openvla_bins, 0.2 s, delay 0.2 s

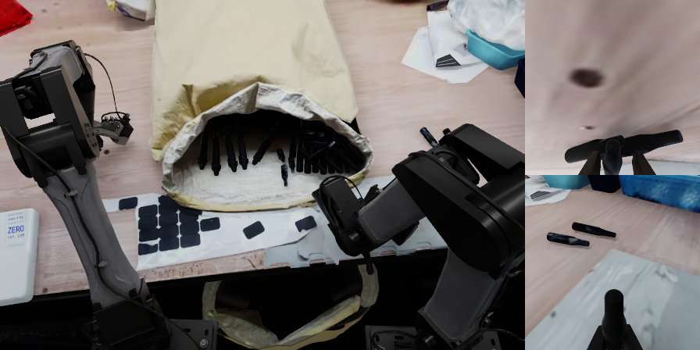R 288 45 768, 77 -34 54, 61 65 -46, 14. L -400 -25 866, -29 75 60, 62 63 -48, 27. Camera 717, -6 -54 -84

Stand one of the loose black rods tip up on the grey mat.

128 127 127 130 129 128 0 128 128 128 128 128 128 75
